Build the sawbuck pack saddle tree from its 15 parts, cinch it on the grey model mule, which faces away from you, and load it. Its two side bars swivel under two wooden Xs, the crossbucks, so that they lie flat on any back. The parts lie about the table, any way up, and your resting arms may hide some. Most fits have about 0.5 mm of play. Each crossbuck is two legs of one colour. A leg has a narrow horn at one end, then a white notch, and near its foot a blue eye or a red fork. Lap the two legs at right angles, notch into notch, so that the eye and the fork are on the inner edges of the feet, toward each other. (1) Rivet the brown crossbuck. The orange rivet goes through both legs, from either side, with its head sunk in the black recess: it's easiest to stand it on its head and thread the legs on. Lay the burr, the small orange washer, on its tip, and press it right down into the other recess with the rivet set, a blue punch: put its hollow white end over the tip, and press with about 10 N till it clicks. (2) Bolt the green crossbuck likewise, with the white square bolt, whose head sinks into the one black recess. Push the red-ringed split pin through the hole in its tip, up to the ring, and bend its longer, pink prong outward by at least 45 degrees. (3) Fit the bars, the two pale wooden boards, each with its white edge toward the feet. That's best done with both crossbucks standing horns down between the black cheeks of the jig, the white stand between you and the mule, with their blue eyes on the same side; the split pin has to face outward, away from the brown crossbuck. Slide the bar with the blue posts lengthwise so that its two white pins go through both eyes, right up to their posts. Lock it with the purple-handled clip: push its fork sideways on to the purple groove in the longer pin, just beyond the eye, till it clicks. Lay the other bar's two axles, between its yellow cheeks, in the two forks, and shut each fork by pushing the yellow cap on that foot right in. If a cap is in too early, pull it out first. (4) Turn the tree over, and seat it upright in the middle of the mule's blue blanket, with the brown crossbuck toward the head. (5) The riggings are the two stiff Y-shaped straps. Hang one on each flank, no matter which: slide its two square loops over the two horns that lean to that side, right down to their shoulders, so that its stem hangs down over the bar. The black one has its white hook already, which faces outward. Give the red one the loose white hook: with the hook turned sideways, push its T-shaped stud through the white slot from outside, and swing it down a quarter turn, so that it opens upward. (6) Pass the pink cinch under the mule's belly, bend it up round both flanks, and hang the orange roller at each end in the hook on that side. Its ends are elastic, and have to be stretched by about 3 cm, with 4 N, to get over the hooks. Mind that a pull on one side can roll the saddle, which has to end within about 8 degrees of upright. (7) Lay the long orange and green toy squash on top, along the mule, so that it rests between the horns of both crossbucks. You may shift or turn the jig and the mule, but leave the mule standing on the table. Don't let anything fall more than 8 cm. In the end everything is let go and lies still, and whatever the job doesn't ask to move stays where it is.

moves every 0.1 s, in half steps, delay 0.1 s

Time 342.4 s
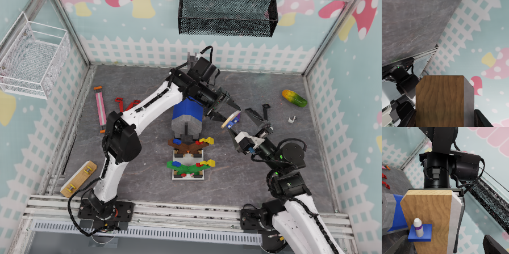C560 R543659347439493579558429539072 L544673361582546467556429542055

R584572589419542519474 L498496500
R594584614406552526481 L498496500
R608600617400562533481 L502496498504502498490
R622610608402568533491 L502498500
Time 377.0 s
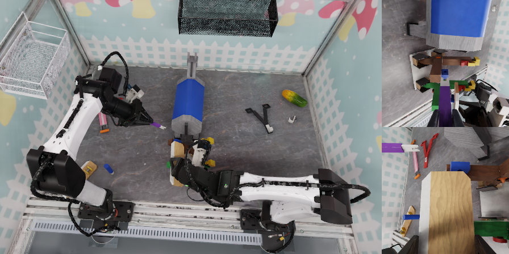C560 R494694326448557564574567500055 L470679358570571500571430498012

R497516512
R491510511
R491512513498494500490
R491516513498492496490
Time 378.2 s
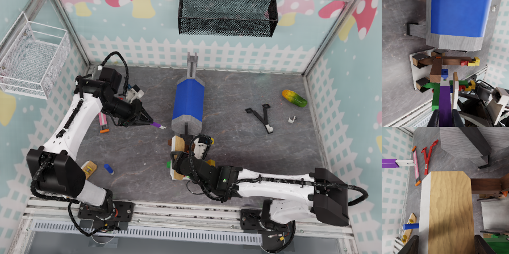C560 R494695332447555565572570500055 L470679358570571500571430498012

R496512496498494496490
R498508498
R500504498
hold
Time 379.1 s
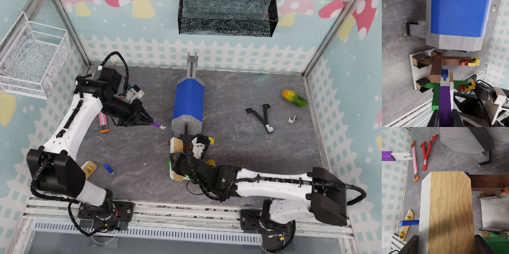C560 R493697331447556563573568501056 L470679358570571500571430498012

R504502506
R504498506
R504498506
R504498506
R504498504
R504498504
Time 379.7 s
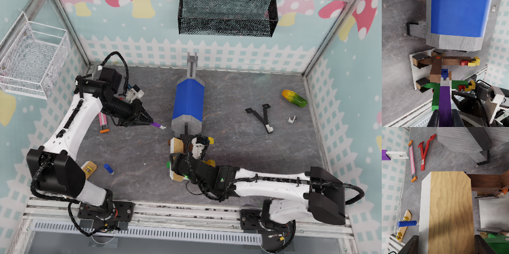C560 R493698332448557563574567501056 L470679358570571500571430498012

R502498504
hold
hold
hold
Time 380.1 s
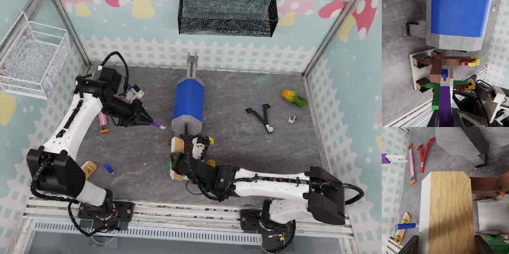C560 R494698332449557565575567500056 L470679358570571500571430498012

hold
R498496500
R498496502498498502490
R498494504
R496494506
R496494504
R494494500
R492494497498494504490
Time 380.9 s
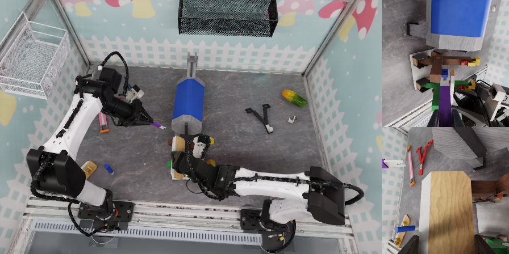C560 R494698333450557566574567499056 L470679358570571500571430498012

R492494497498494502490
R492494497498494502490
R494494498
R494492498
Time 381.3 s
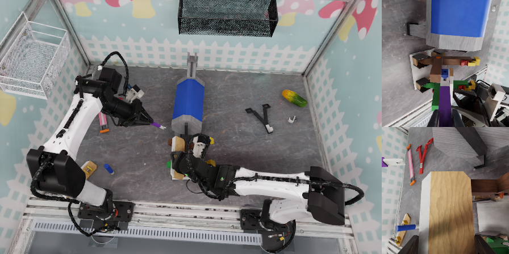C560 R494698333449557564574567499056 L470679358570571500571430498012

R494492500
R496492500
R498494500
hold
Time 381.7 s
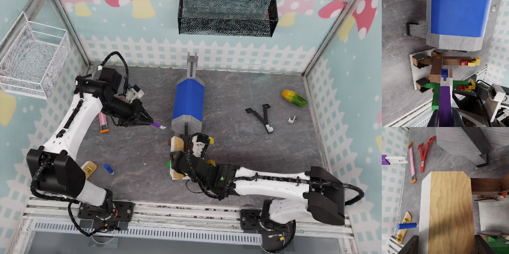C560 R493698333448557563574567500056 L470679358570571500571430498012

hold
R500496502
R500494502502502502490
R500494502
R500494502
R500494502
R502494502
R502496502
R502496502
R502496502
R502496502
hold
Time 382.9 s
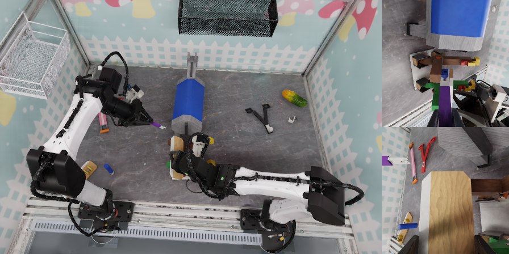C560 R493697333448556564574568500056 L470679358570571500571430498012

hold
hold
hold
hold
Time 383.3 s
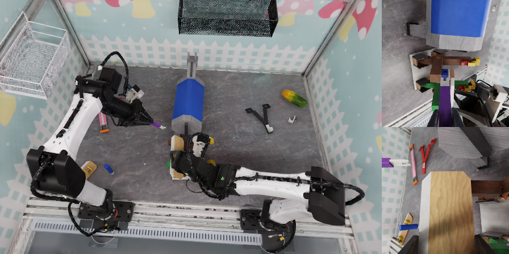C560 R493697333448556564573568500056 L470679358570571500571430498012

hold
R498502502
R498504504
R499502510
R499502516
R499504516
R495506514
R493506517
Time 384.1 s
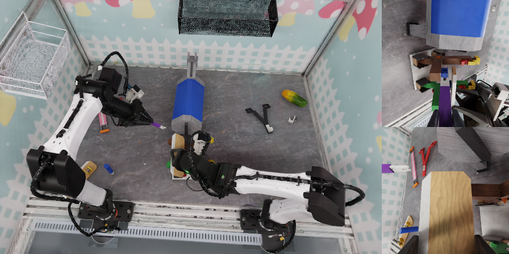C560 R494696335448556565573568500056 L470679358570571500571430498012

R495504518
R493506522
R494506524
R494506524
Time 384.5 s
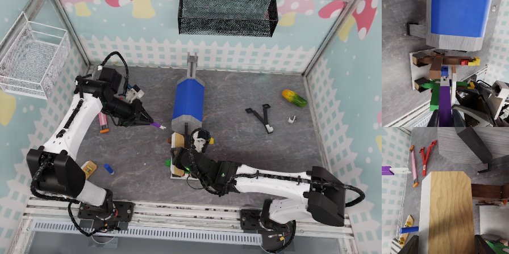C560 R494696336447556564573568500056 L470679358570571500571430498012

R496506524
R496506524
R495508520
R495508518
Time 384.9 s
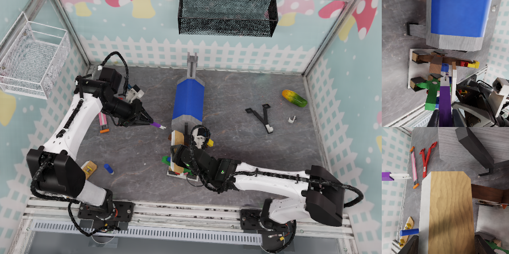C560 R494696338447556564573568500056 L470679358570571500571430498012

R497508514
R497508512
R497508512
R497508512
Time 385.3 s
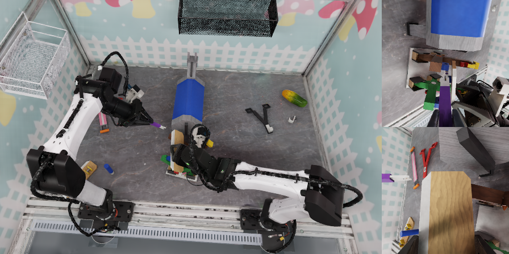C560 R493696339447556564573569501056 L470679358570571500571430498012

R499508510
R503506508
R504504506
R504502504
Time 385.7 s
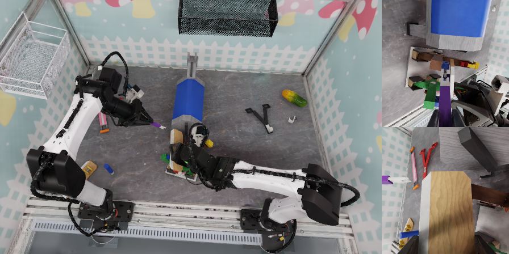C560 R493696340447556564573568501056 L470679358570571500571430498012

R502504502
R502504500
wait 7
R502502496 L498506506
R501502492 L497512512
R503502482 L496526526
R502504474 L494538536500502502490
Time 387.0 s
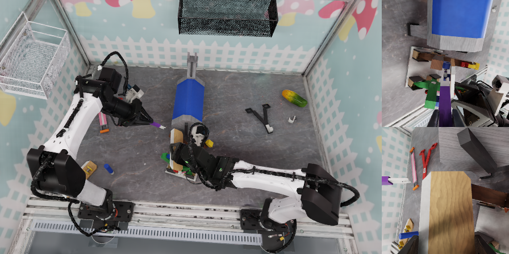C560 R493697340447556564573568501056 L470680359570571500571430499012

R504504474 L502544534
R506504472 L510542525
R504506474 L521538515
R504508476494496498490 L529532508504504500490
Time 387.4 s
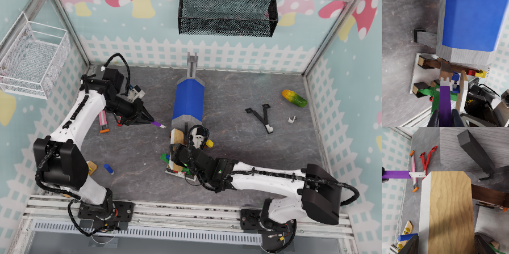C560 R493696340449555567574568500056 L469686363570572499572430501012

R504510476494496498490 L526524506
R505508478494494498490 L524522506
R504510476494494498490 L520520507
R504510476494494498490 L520520503
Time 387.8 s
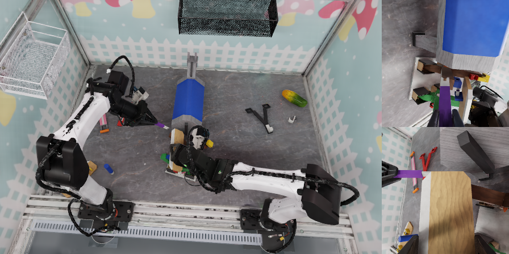C560 R493696340450554567573568500056 L473690364570571499571430499012

R505510478494494498490 L520520503
R503510484494496498490 L516516503
R501508490496496498490 L516516503
R497508492 L516518501
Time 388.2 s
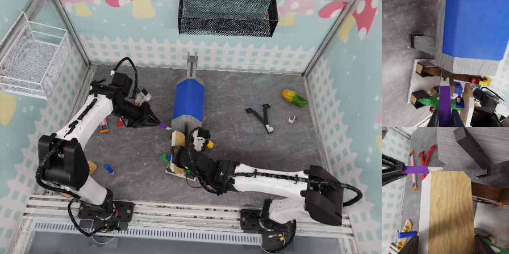C560 R494696338450556566574567500056 L475692364570571500571430499012

R496504494 L516518501
R496502496 L512514501
L510508501
L508506501
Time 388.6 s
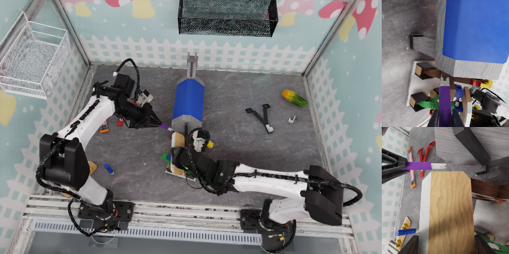C560 R494697337449557565574567500056 L476693364570571500571430499012

L506506500
L506506500
L506506498
L506506498
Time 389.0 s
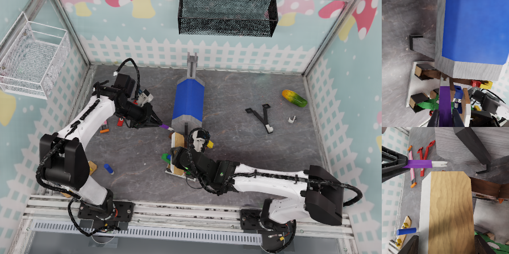C560 R494697337449557564574567500056 L476693364570571500571430499012

L502504500
L500502500
hold
hold
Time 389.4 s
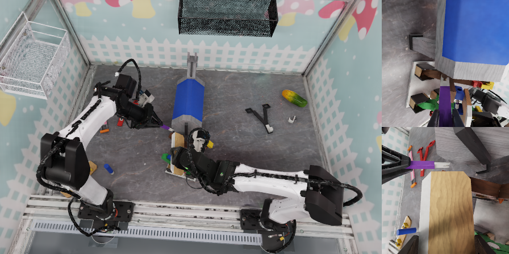C560 R494697337449557564574567500056 L477694364570572499572430499012

hold
R500498496 L500500498
R499498492 L500500496
R499498484498500502490 L501500492
R501498480 L501498488
R505498478 L501494484
R509498477 L501490484
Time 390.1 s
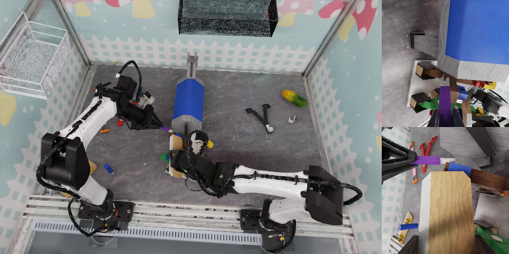C560 R492697334447557563573568501056 L477696363569572498572431500012

R513500487 L501484488506500498490
R514500493500506500490 L501482488508500497490
R514500497500508500490 L501482486508500497490
R512498497500506500490 L501484484506500498490
